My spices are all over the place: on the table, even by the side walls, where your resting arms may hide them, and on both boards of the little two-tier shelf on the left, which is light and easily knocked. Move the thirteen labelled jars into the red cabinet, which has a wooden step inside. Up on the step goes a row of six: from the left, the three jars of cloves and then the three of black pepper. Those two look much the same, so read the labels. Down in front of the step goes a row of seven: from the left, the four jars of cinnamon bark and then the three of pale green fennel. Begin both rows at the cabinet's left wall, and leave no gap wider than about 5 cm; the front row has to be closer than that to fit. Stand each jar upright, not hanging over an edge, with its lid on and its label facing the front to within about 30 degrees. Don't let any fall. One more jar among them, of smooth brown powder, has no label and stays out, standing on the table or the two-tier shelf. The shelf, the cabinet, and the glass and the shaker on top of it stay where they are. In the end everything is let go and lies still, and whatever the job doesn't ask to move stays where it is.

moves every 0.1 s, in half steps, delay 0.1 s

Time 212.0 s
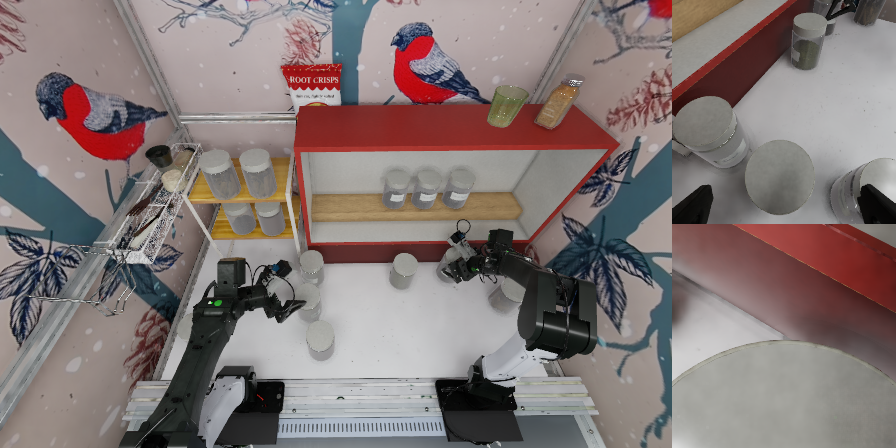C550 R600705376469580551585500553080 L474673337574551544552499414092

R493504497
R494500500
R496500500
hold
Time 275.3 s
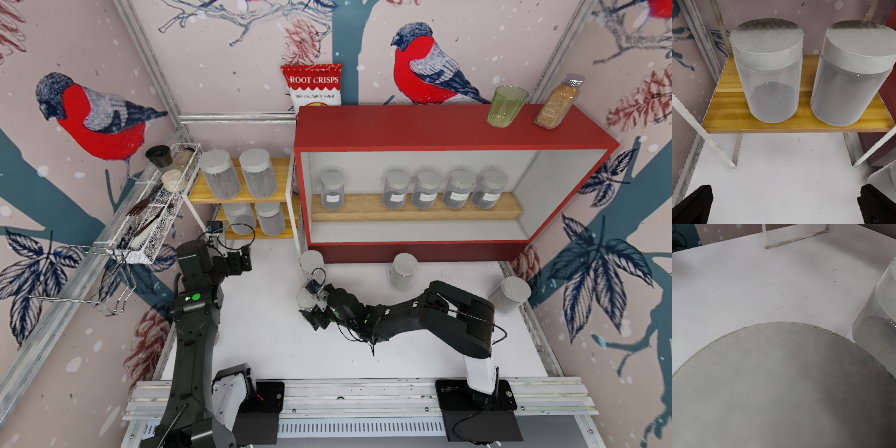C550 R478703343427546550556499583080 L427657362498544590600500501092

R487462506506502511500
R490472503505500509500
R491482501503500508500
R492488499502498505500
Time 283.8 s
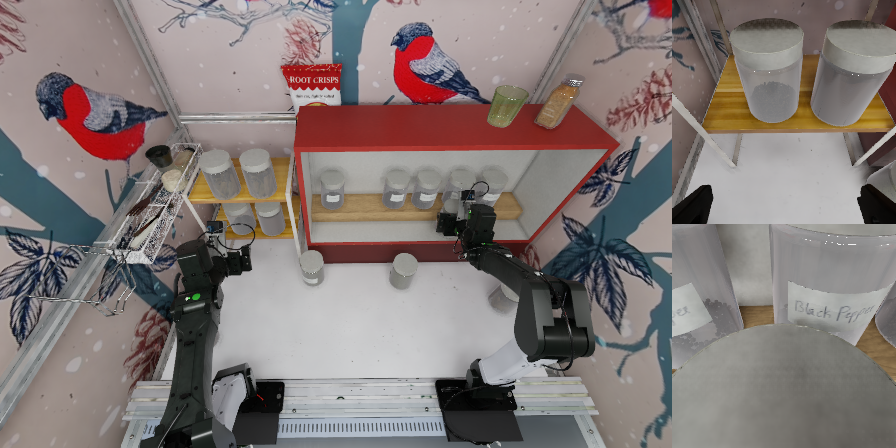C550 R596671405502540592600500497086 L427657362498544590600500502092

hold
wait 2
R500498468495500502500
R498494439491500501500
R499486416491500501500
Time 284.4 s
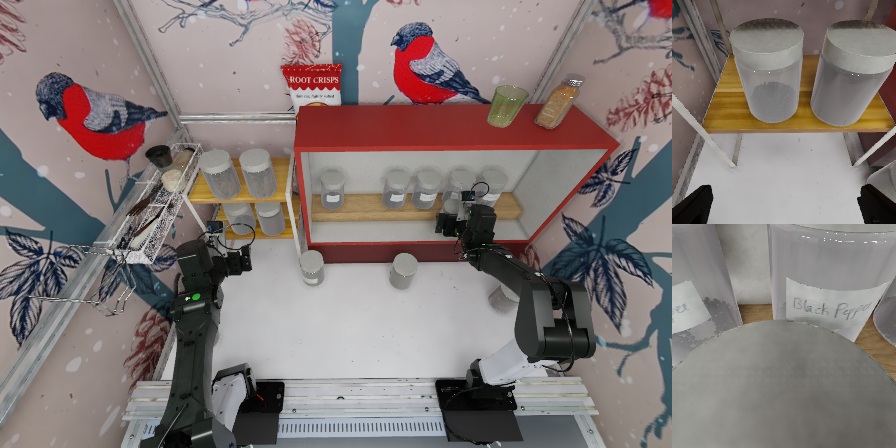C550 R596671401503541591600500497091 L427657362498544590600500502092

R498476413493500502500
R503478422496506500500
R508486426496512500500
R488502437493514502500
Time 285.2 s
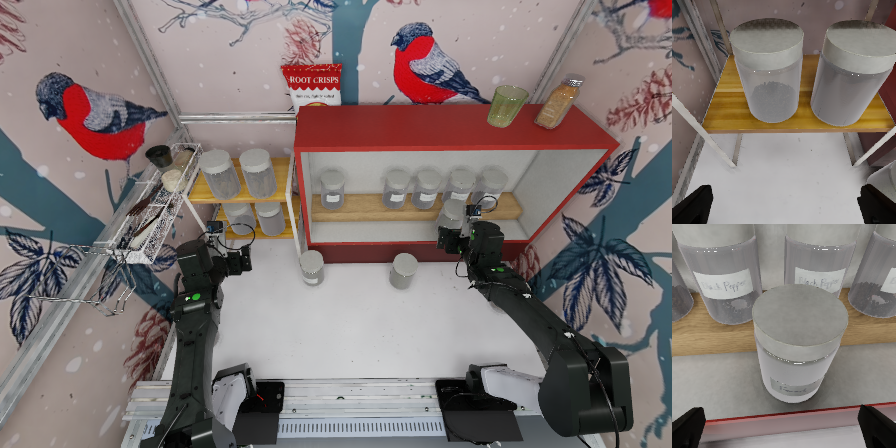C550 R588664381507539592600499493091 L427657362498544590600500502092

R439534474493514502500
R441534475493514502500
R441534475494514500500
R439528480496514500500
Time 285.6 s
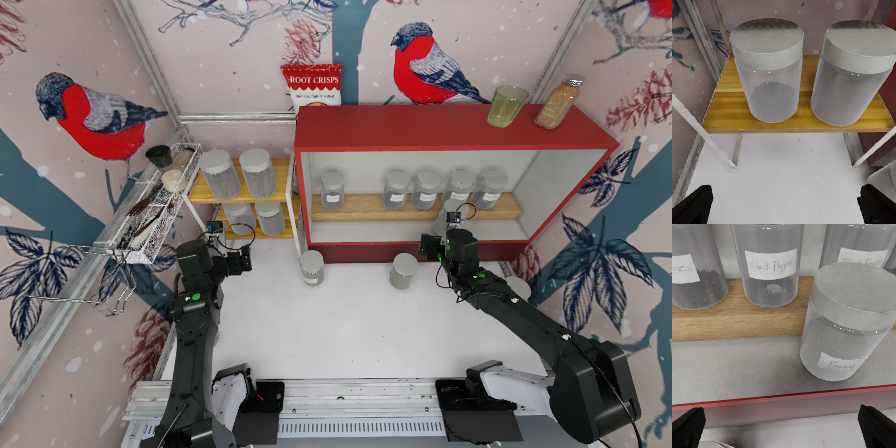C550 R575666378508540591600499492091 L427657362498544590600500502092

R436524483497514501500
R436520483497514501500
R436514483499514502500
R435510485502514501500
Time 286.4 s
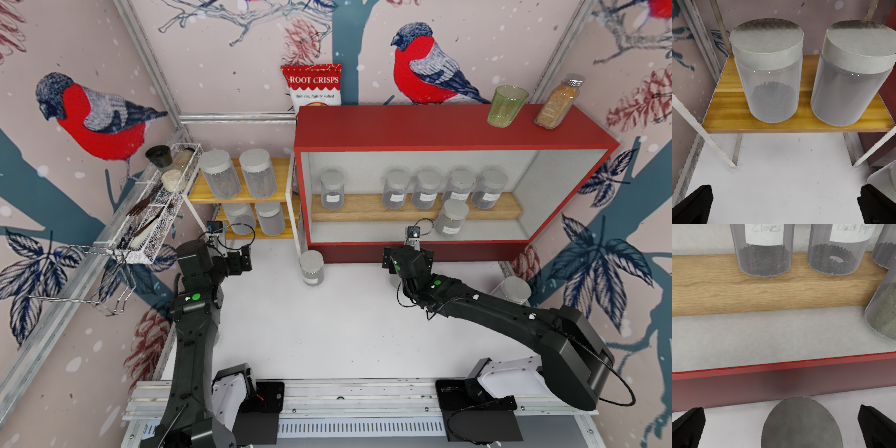C550 R551673371510541591599498490091 L427657362498544590600500502092

R435520479503512499500
R436522477503512497500
R436520477503512497500
R436522477504512495500
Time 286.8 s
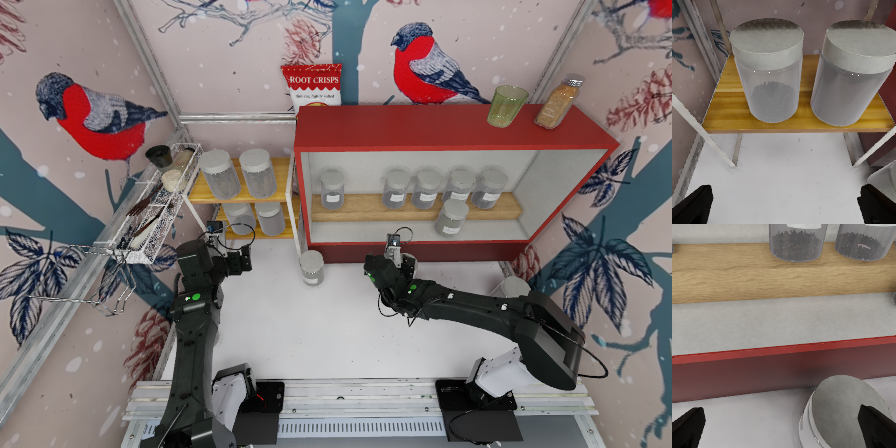C550 R538677367511540591599498489091 L427657362498544590600500502092

R439522476504510495500
R437524475505510493500
R438526473505510493500
R438526473506510491500
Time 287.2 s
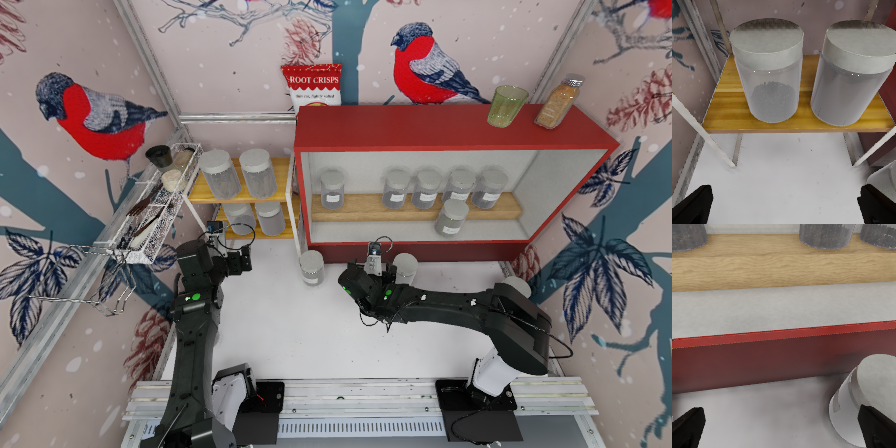C550 R524680363512538592599498488091 L427657362498544590600500502092

R440528472506508491500
R442528473506508490500
R442528473508508490500
R439530474509506488500
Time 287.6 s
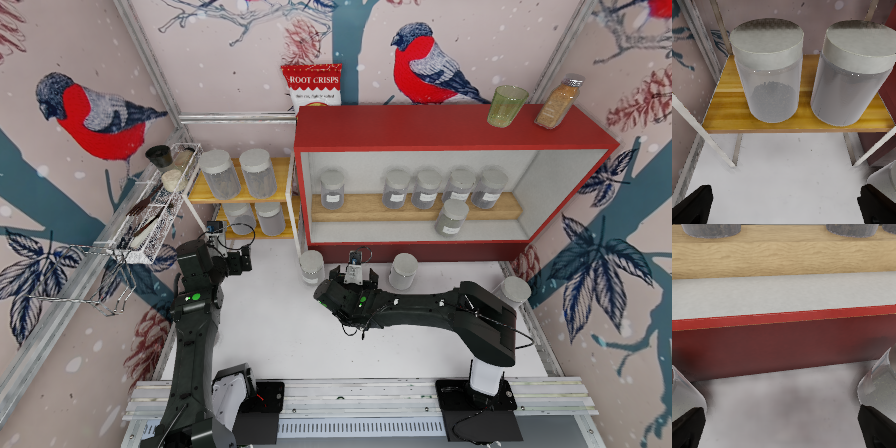C550 R511684359513536593599498487091 L427657362498544590600500502092

R442532473510506487500
R441532475508506486500
R438532477508506486500
R438532482510504487500
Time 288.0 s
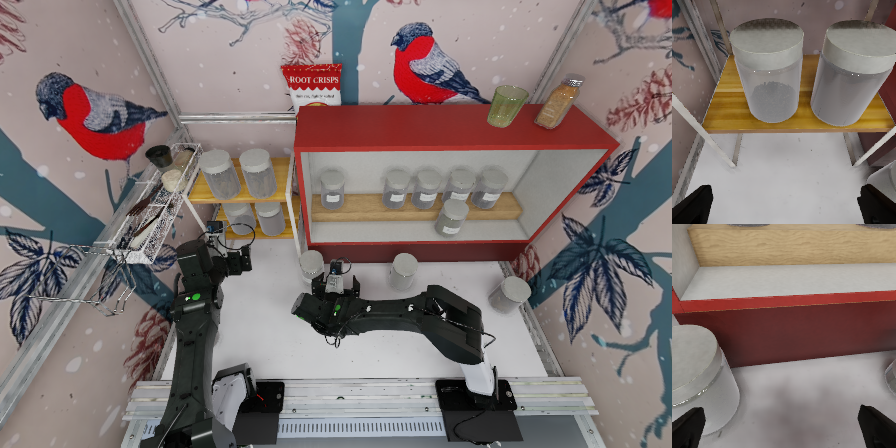C550 R498689356513533594599498487091 L427657362498544590600500502092

R439534485510504485500
R444536490509506484500
R447534494508506486500
R463530496508506486500
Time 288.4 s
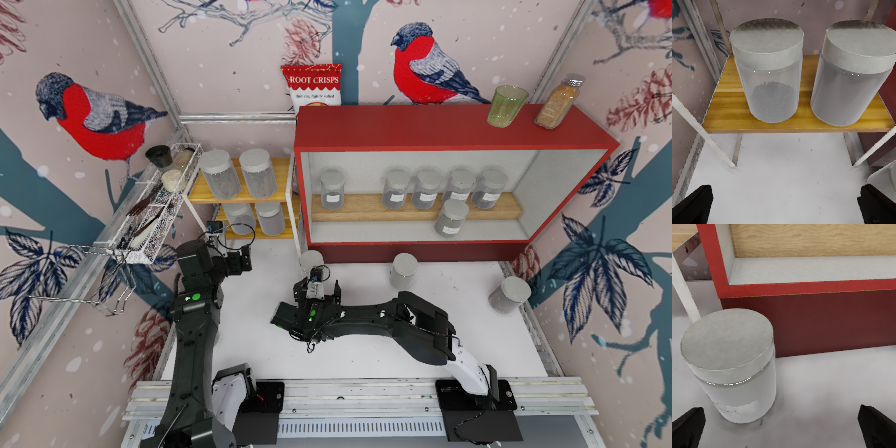C550 R486693355514530594599499486091 L427657362498544590600500502092

R477528497506504485500
R485526500504504489500
R486524503504504491500
R488524502504504491500
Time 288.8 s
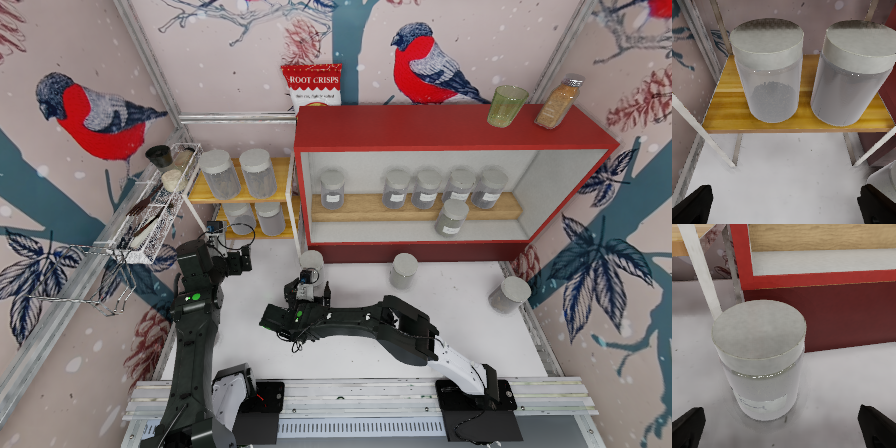C550 R481695356515529595599500485091 L427657362498544590600500502092

R492524503504502491500
R495526502504502489500
R495524502504502491500
R493524502504502491500
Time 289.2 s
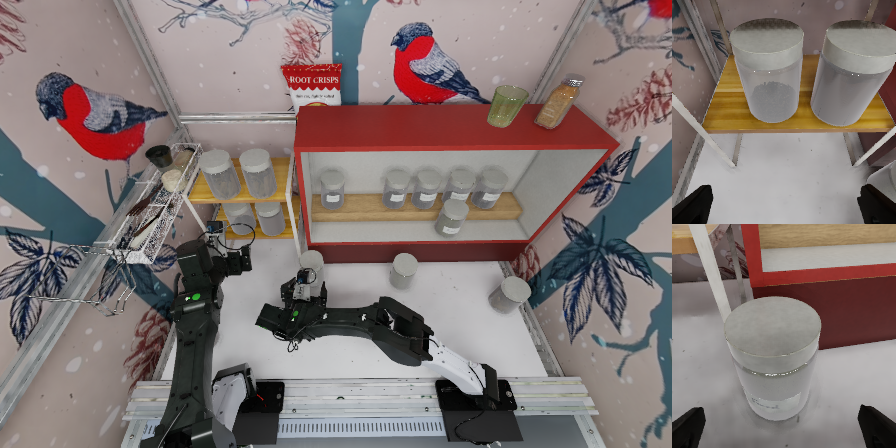C550 R478696356514529595599502484091 L427657362498544590600500502092

R495522502502502490500
R497520503503502488500
R499520502503502488500
R506520500501502486500
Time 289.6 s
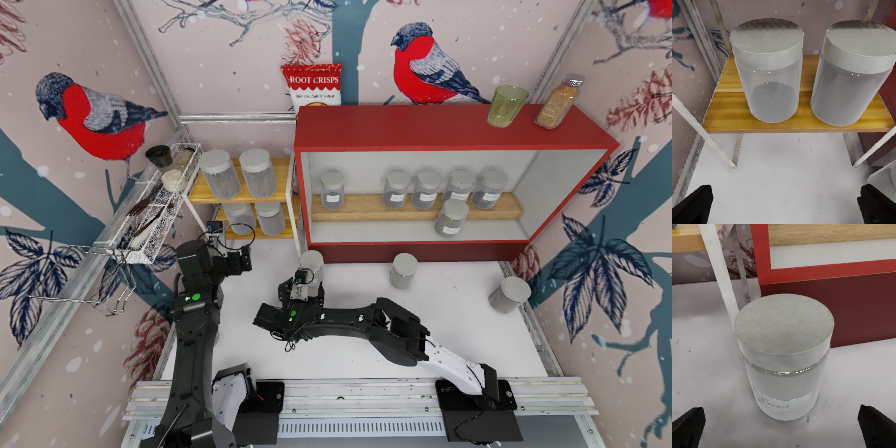C550 R476697357514529595599504484091 L427657362498544590600500502092

R509520499501502486500
R509520499501502486500
R509520499501502486500
R509518499501502487500
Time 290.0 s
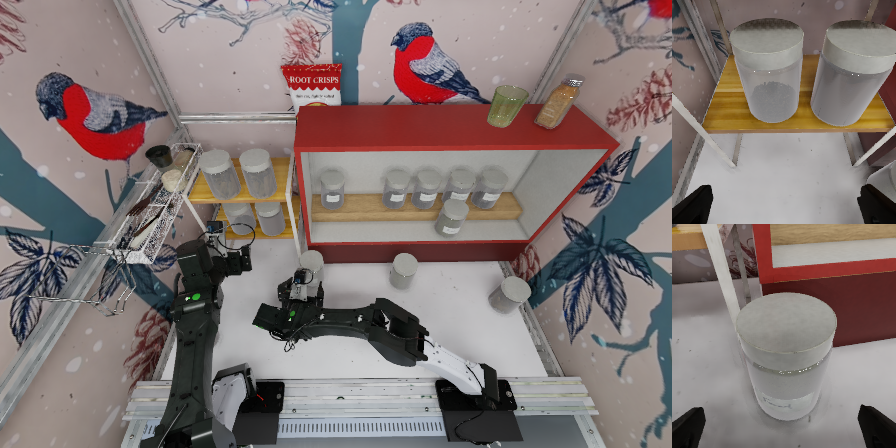C550 R476698357515528595599502484091 L427657362498544590600500502092

R507510498502502490500
R504500500
R500494500
R500494500
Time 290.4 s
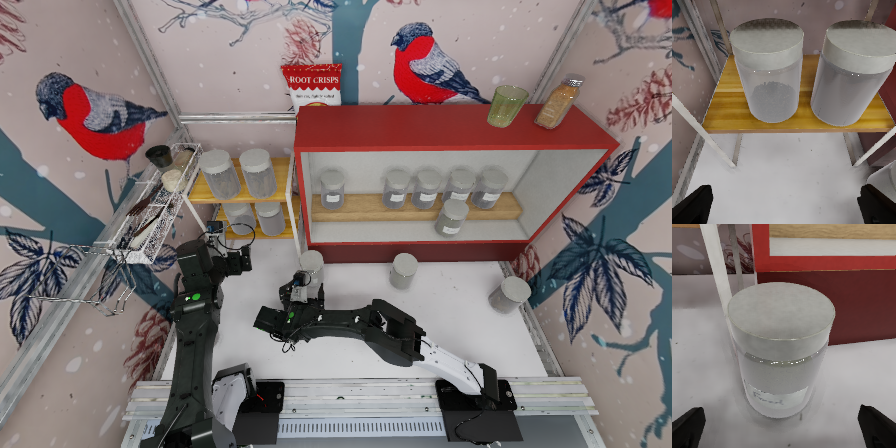C550 R477700357517527595599497484091 L427657362498544590600500502092

hold
hold
hold
R496506516499498504500
R494512532498496506500
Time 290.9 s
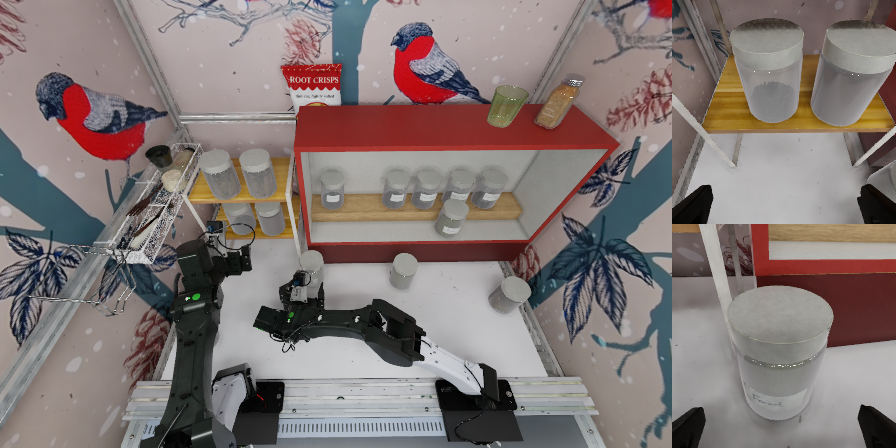C550 R477700357517527595599497483091 L427657362498544590600500502092

R497516540496496505500
R503514542495496502500
R501506541496496505500
R497504533496494505500
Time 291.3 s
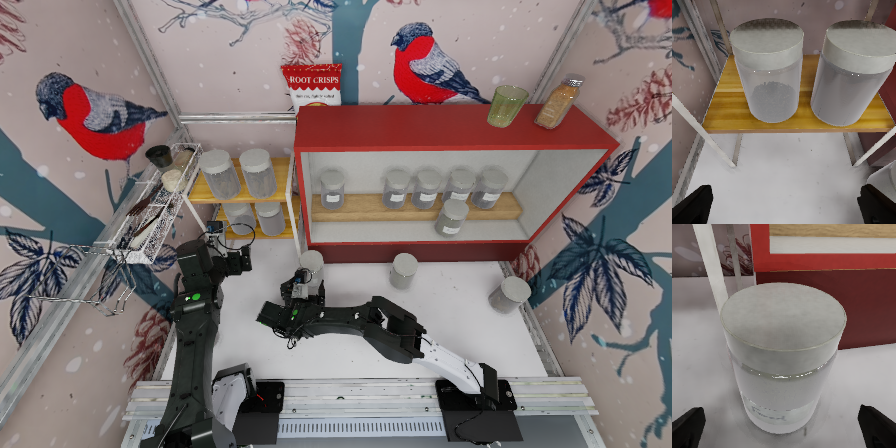C550 R478703362517526595599497483091 L427657362498544590600500502092

R494500526496494505500
R492496525495494507500
R492496525495494507500
R495500528494494504500
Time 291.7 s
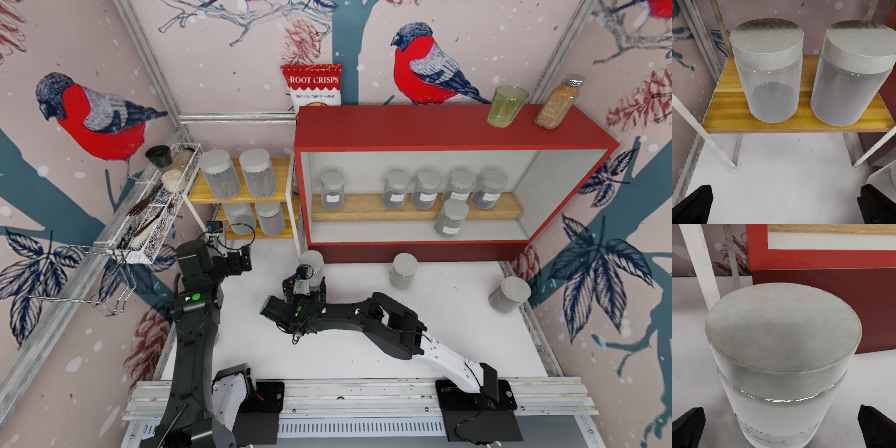C550 R478704365517526595599497484091 L427657362498544590600500502092

R497506529495494502500
R499510530495494502500
R498514527495494502500
R499518525495494502500
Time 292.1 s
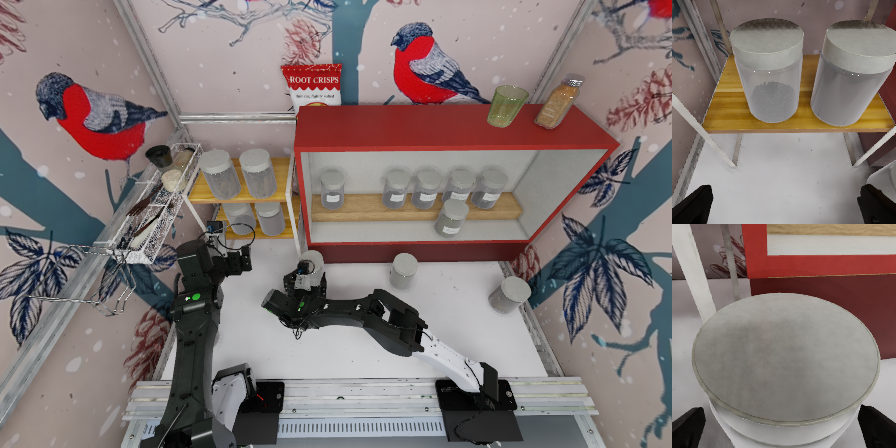C550 R479704370517526595599497483091 L427657362498544590600500502092

R496518526495494502500
R498520527493494502500
R500524526494494500500
R502528527494494500500
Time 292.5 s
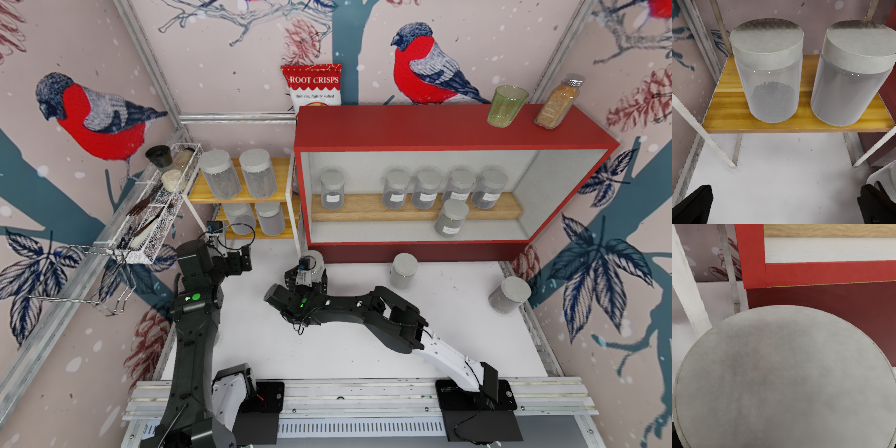C550 R479703373517526595599498483091 L427657362498544590600500502092

R498520521495496502500
R492512514497496503500
R491510507495494502500
R489508506497494503500
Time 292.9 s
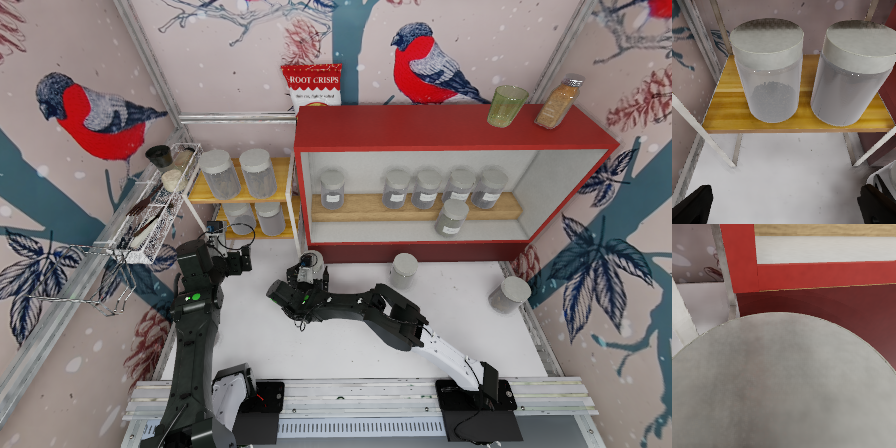C550 R480704375517526595598498483091 L427657362498544590600500502092

R489506506497494503494
R489506506496494505494
R490506504496494505488
R490506504496494505488
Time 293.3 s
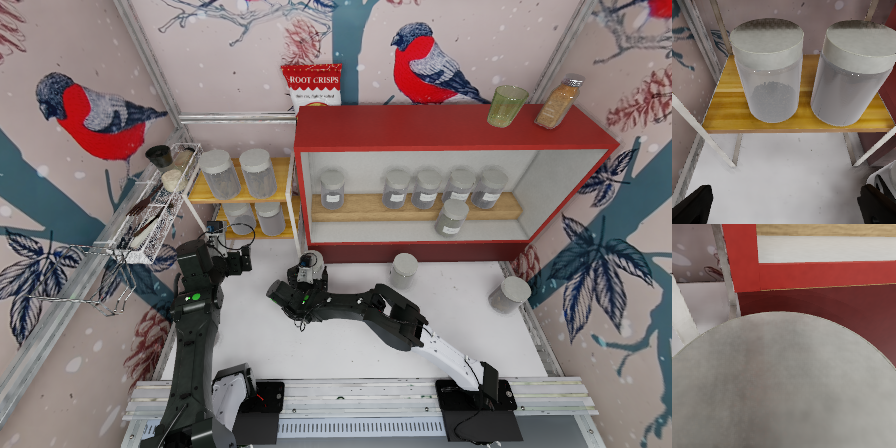C550 R480704375517526595599498483082 L427657362498544590600500502092

R491506505497496503488
R494506504497496503488
R495506502497498503494
R497506503497498503494
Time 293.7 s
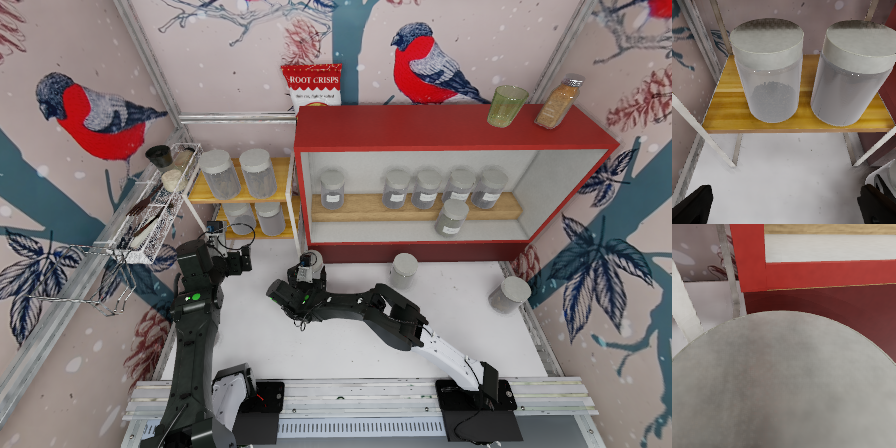C550 R479704375516527595599499484080 L427657362498544590600500502092

R497494501496498500494
R500482500496498499504
R503466497497500497500
R509450495501502496500
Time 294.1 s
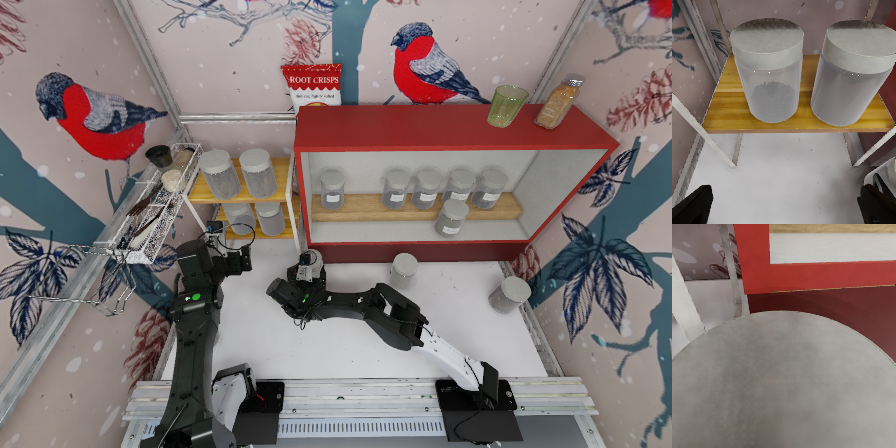C550 R479704376515528595599499485080 L427657362498544590600500502092

R509450495
R509452495
R509452495
R509452495
R509452495
R509452495
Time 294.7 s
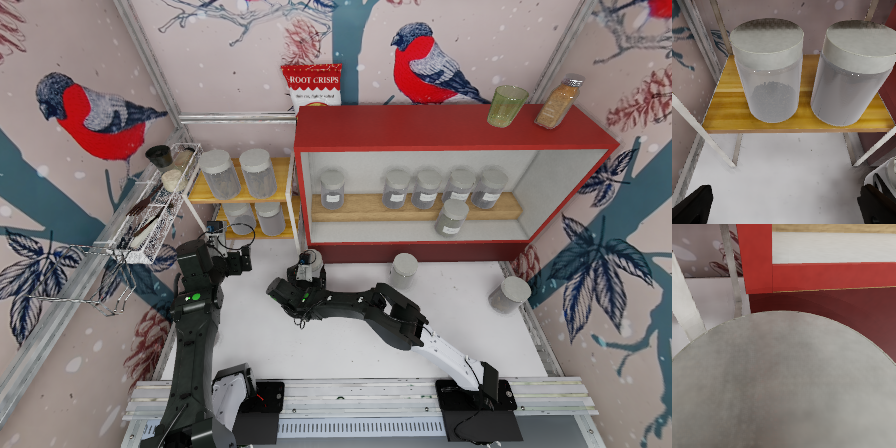C550 R479704376515529595599497485080 L427657362498544590600500502092

R506454496
R504456500505504504500
R502464501506504507500
R502476501507504505500
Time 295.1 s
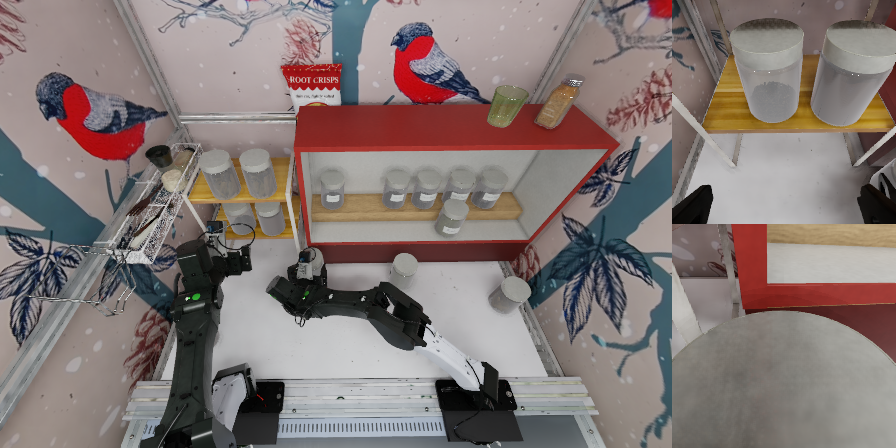C550 R480701375516529594599495485080 L427657362498544590600500502092

R499486502505504504500
R501492503506504502500
R501494503505504504500
hold
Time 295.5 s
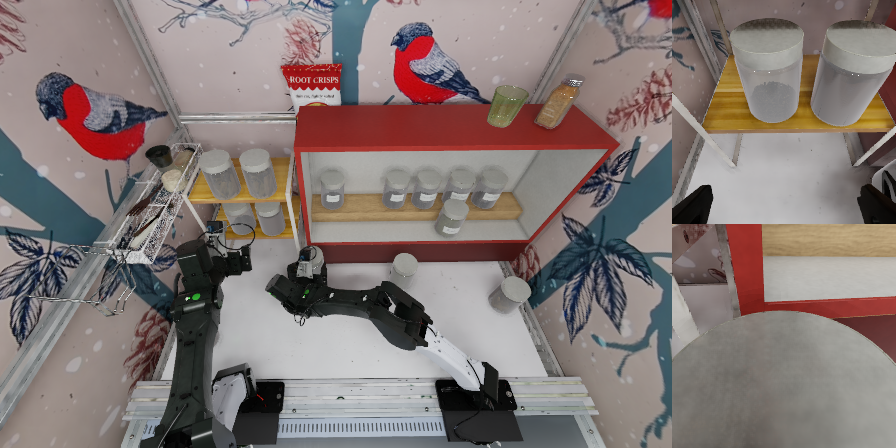C550 R480698375516528595599496484080 L427657362498544590600500502092

hold
hold
hold
R497502501
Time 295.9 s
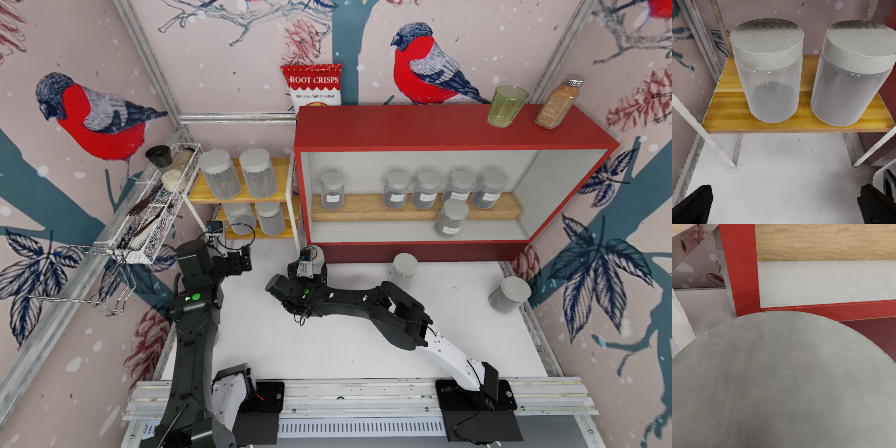C550 R480698376517527595599497483080 L427657362498544590600500502092

R497504501
R500506500
R500506500
R500508500
